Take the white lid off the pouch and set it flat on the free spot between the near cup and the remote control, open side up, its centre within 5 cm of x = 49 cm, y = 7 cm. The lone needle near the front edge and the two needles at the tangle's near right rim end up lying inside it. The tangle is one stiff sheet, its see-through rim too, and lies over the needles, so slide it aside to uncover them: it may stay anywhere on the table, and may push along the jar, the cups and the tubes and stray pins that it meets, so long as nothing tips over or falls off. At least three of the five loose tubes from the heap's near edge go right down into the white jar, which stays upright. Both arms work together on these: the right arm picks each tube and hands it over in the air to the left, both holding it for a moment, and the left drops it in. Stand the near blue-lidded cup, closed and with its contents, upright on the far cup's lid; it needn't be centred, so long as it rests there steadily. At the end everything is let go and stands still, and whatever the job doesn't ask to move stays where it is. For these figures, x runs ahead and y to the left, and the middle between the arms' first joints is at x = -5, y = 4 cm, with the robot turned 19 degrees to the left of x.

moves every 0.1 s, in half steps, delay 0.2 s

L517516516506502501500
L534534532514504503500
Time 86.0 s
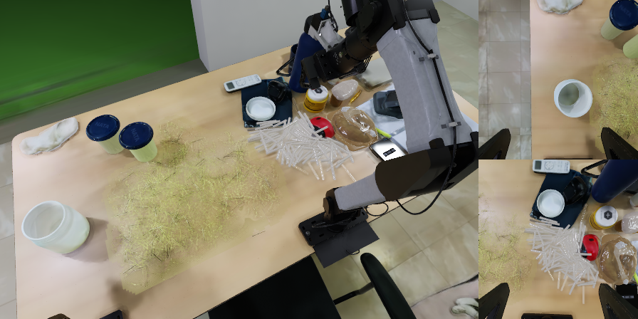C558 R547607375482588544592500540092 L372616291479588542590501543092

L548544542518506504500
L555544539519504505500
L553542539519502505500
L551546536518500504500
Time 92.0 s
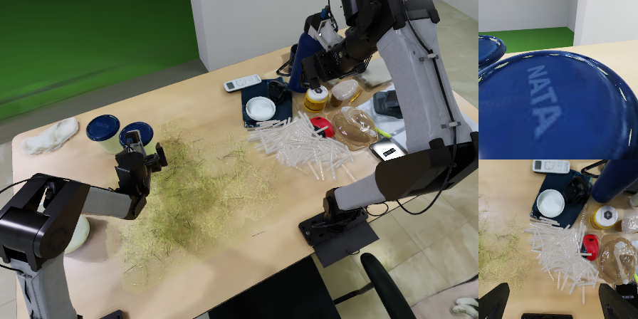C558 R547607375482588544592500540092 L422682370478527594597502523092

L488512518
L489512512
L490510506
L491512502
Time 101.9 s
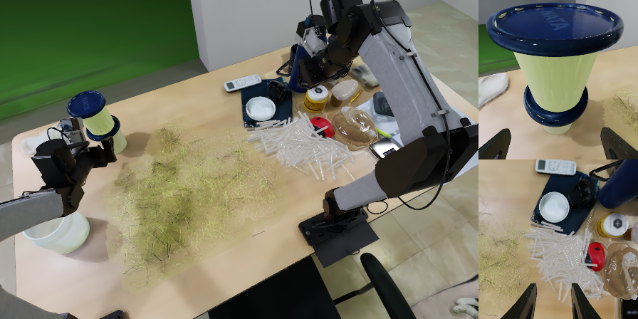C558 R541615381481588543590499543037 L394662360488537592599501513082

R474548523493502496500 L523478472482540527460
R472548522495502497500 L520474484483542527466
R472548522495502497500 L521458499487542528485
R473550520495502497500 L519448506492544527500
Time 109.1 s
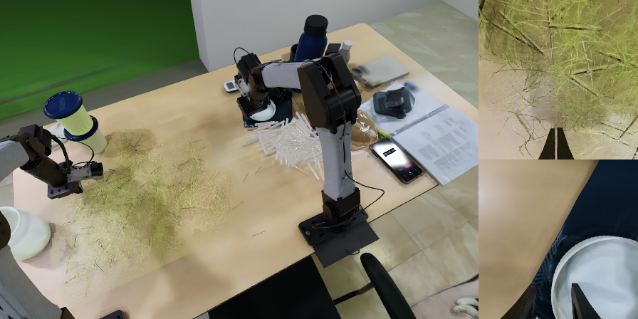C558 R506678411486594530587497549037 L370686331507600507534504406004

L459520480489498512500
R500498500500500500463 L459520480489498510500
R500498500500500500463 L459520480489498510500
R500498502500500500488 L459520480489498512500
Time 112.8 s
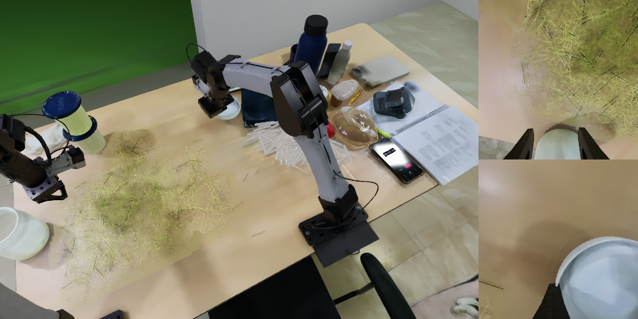C558 R473670403480594527577497564002 L374663318501600510571506430046

R423522478499490498499 L520444476525444491500
R440532484500494500499 L520446476525442491500
R458540488500496500499 L520446476524442493500
R479548493 L520448476522442493500
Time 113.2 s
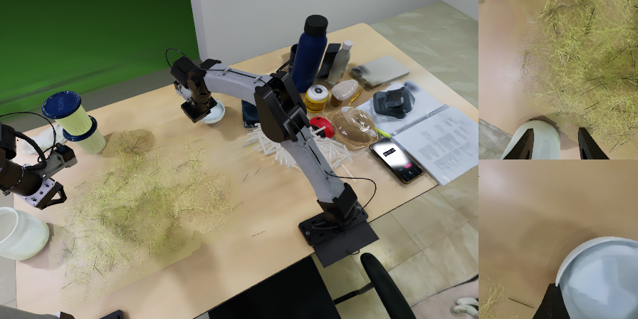C558 R460673400479594526572498569002 L378659312499598518587509452046

R488548499 L520450476522444493500
R496536499 L518450475522444493500
R504530493 L516450475522444495500
R507530489497500495499 L516450475522444495500
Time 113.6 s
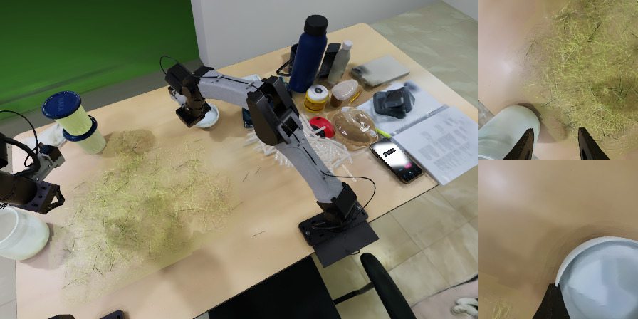C558 R455677399477594526571498570002 L383654307496597526597509479046

R506528491 L515452473521444497500
R506528491 L508464483517458498500
R506528491 L506466483515460499500
R504522491 L506470483513464499500
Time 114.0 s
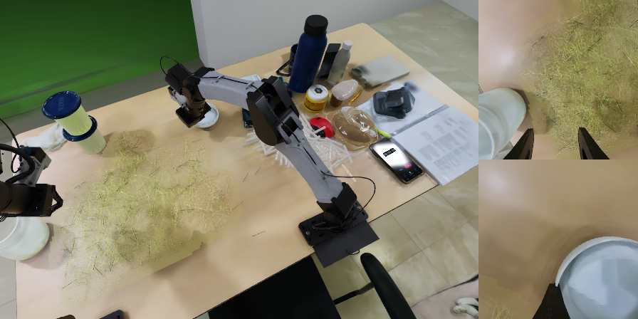C558 R455678399477594526571498570002 L388649303492594532600506506046

R501516494 L506468481515466499500
R501512494 L502470484512474501500
R501512494 L502474484510478500500
R501512494 L504478484508478500500
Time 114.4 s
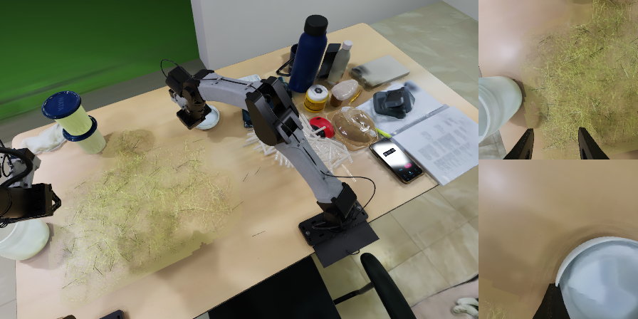C558 R456679399478594526571497570002 L390646301488593535597504523046

R501512494 L506476483510478500500
R501512494 L506472483510478502500
R501512494 L505472481510476502500
R501512494 L501476486510482502500
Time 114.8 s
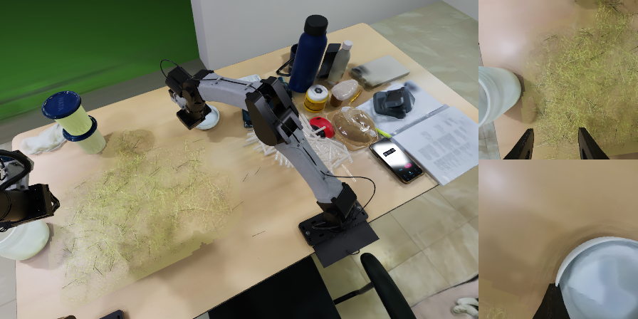C558 R456679399478594527571497570002 L391645300485592536594502533046

R501512494 L498480491508488502500
R501510494 L497486493505494503500
R501510494 L497486495505496503500
R501510494 L497486493505498505500
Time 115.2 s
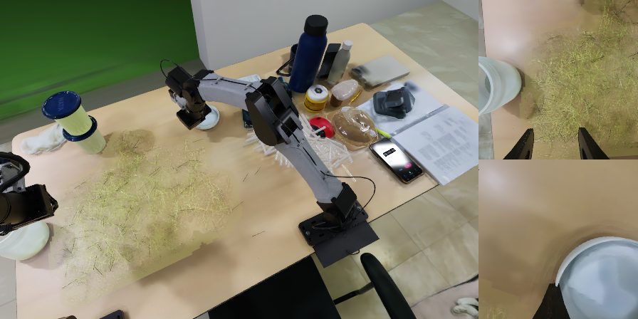C558 R456679399478594527571497570002 L392644299483592536592501540046

R501512494 L499486496505500505500
R501512494 L499488496
R501510494 L500494498
R501510494
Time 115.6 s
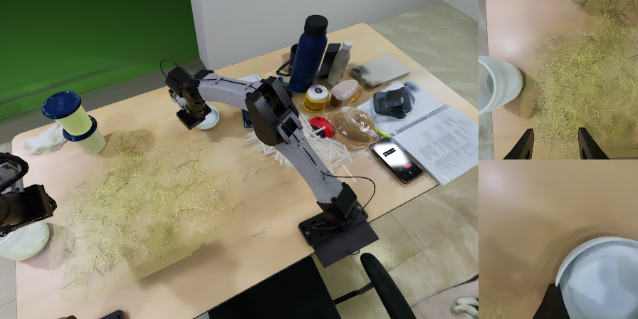C558 R456679399478594527571497570002 L392643298482591538591501541046

R501510494
R501510494
R501510494
R501510494496500499529
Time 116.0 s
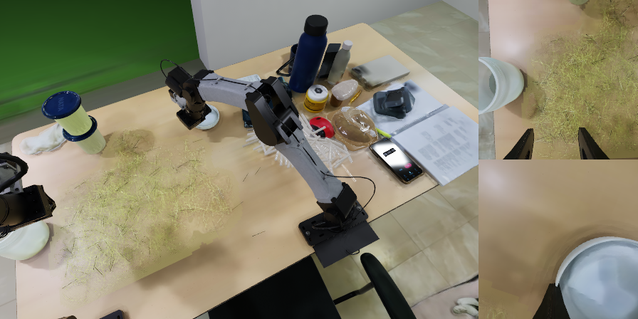C558 R456679399478594527571497570002 L392642298481590538591502541046

R501510494496500499529
R501508496498500500518
R502504499
R502504499
R502504499
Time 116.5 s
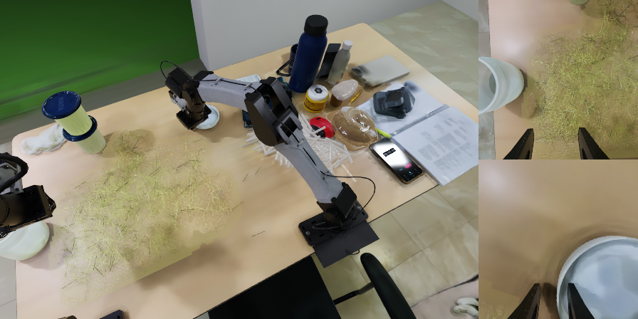C558 R456680398478594526571497570029 L392642298481590538591502541046

R502476499
R502448499
R500420498
R490394506505498505500
R496400489506492508500
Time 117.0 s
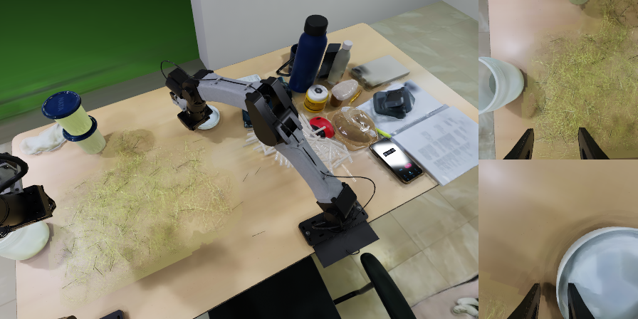C558 R458679397482596523571496570029 L392642298481590538591502541046

R507418469507484506500
R525438444504476501500
R525432438507472504500
R525428436509468506500
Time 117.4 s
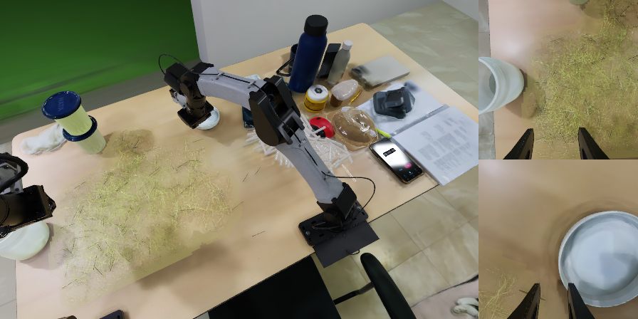C558 R461675393486597520569495572029 L392642298481590538591502541046

R527434436509468506500
R529442437507468506500
R529448435507468506500
R529450435505468503500
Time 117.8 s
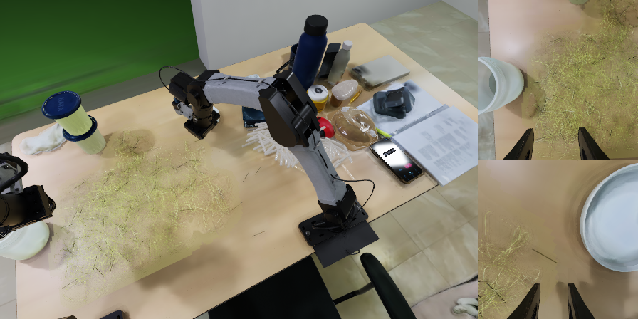C558 R467673381487598518559493580029 L392642298481590538591502541046

R528450435505468503500
R525452436507468506500
R527454436505468505500
R527456436505468505500
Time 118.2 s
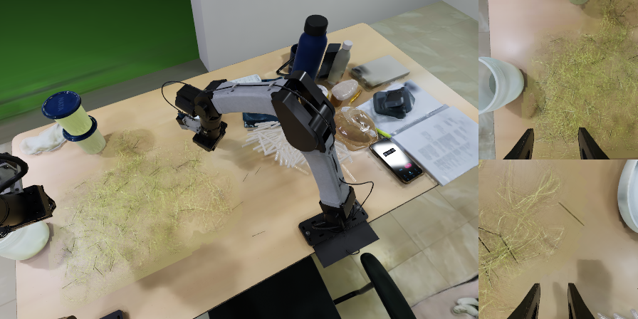C558 R475673369489598515547492588030 L392642298481590538591502541046

R527458436505468505500
R527462436505468505500
R527462436503468505500
R525464436503468505500
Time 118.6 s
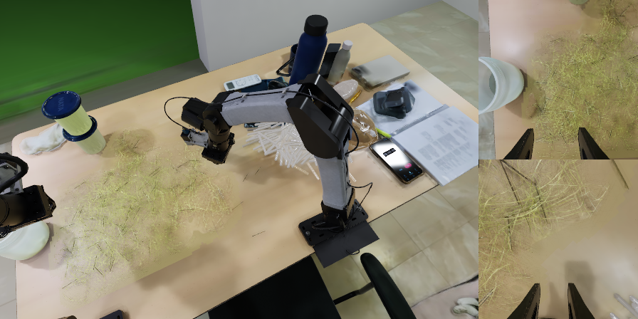C558 R482673356491599512533492594030 L392642298481590538591502541046

R525466436503468505500
R528468435503468505500
R530470433503470505500
R529472435501470504500
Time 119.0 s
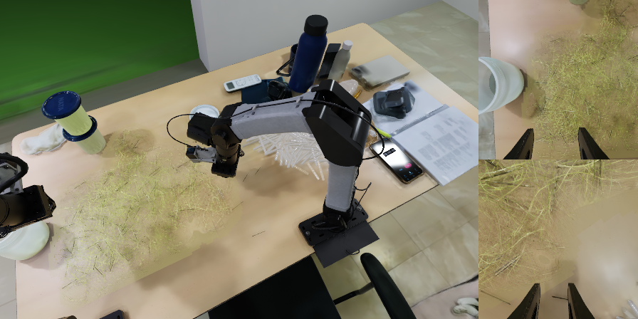C558 R489673345493599510518492598030 L392642298481590538591502541046

R529472435501470504500
R531474435501472502500
R534476432500472502500
R534478432500472502500
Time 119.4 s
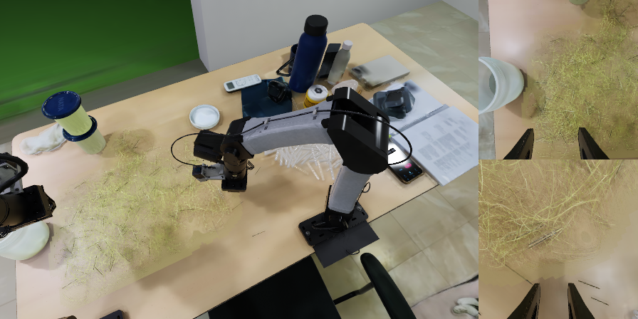C558 R495673333494600508504492600030 L392642298481590538591502541046

R534480434500472500500
R534482432500472500500
R534482434500472500500
R522480458499482504500
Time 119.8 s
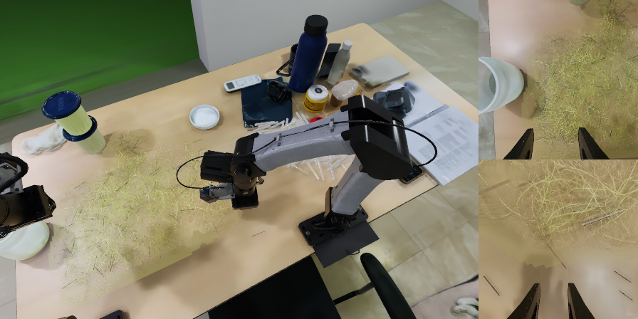C558 R501673322497600507490493599030 L392642298481590538591502541046

R516484465499486504500
R516488465499488504500
R520490459497486503500
R510486474497492505500
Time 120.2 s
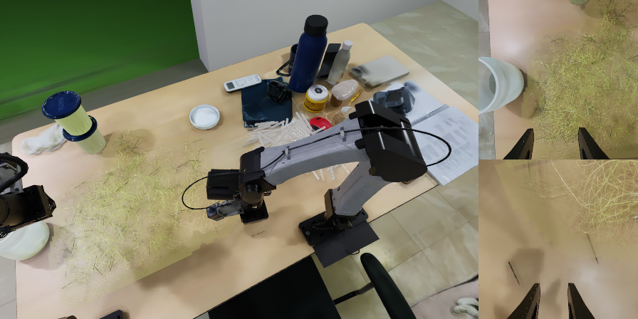C558 R507674312500600506476494597030 L392642298481590538591502541046

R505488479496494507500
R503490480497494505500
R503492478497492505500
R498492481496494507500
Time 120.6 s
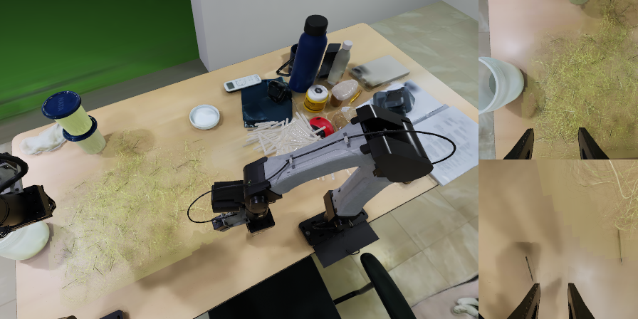C558 R511676308502600506470495595030 L392642298481590538591502541046

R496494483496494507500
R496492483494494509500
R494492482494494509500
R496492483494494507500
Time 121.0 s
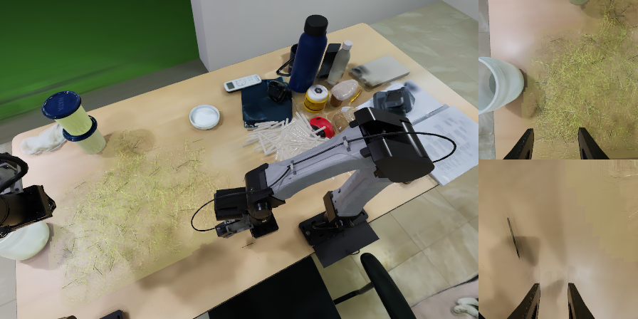C558 R513678305503600506467495594030 L392642298481590538591502541046

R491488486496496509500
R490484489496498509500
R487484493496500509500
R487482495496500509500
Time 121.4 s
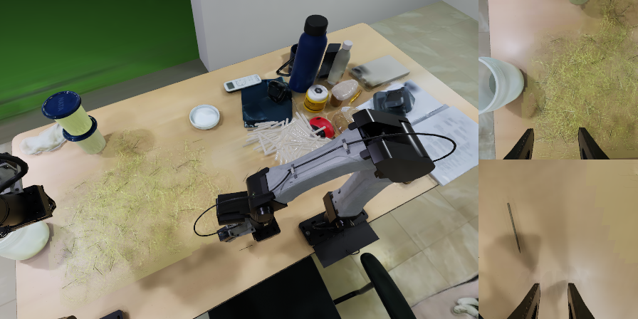C558 R514679304503600505464496593030 L392642298481590538591502541046

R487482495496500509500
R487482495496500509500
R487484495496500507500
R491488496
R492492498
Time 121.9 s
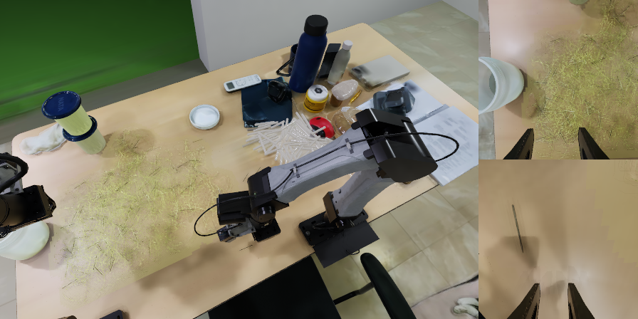C558 R513678303501600504464496593030 L392642298481590538591502541046

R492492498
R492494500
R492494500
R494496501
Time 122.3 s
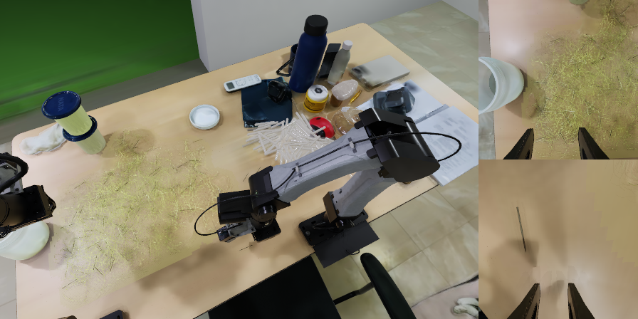C558 R513678303500600503464497593030 L392642298481590538591502541046

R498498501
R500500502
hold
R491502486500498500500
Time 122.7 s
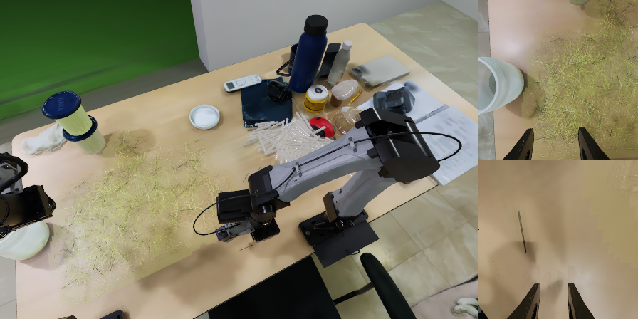C558 R512677303499600503464497593030 L392642298481590538591502541046

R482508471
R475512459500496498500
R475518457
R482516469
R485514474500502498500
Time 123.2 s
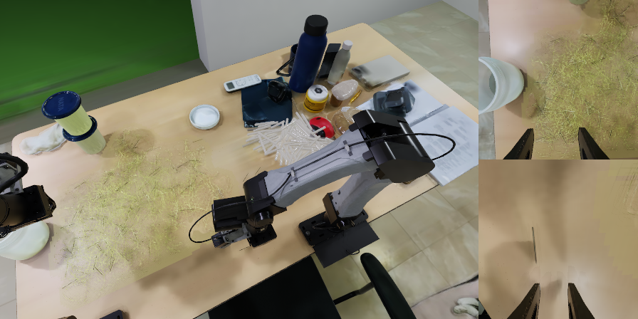C558 R509677298499600503462497592030 L392642298481590538591502541046

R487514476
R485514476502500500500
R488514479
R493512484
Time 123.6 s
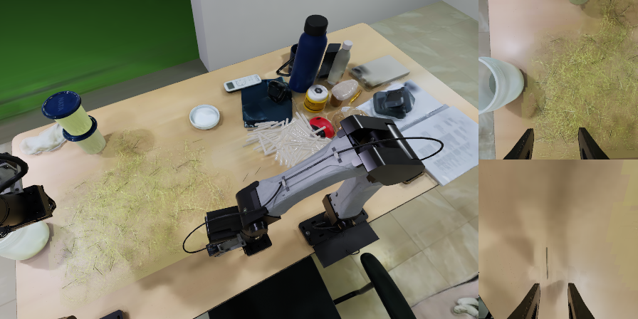C558 R506678294499600503461497592030 L392642298481590538591502541046

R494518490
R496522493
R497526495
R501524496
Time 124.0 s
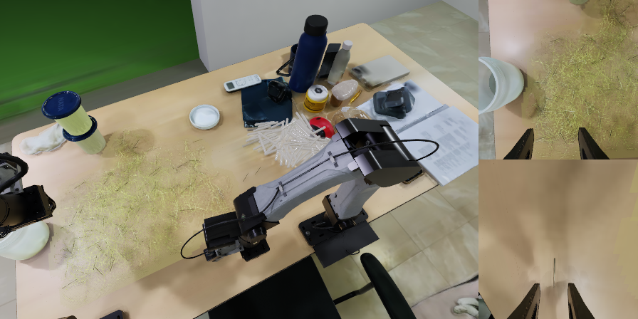C558 R505679292498600503461496592030 L392642298481590538591502541046

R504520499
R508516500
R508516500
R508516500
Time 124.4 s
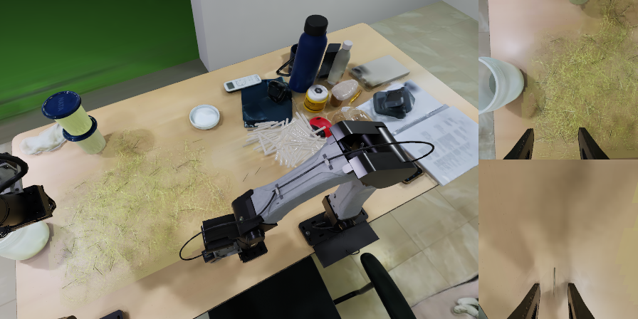C558 R504680291497600503461496592030 L392642298481590538591502541046

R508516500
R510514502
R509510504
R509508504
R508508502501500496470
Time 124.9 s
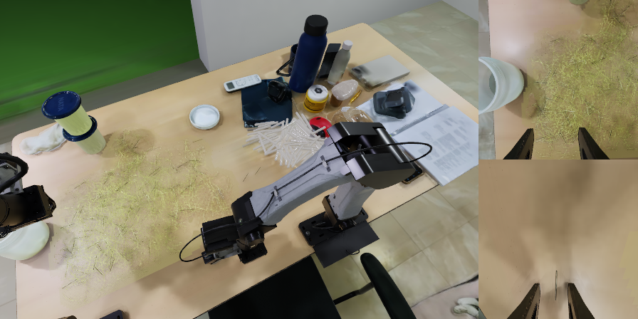C558 R504681291498600503461496592030 L392642298481590538591502541046

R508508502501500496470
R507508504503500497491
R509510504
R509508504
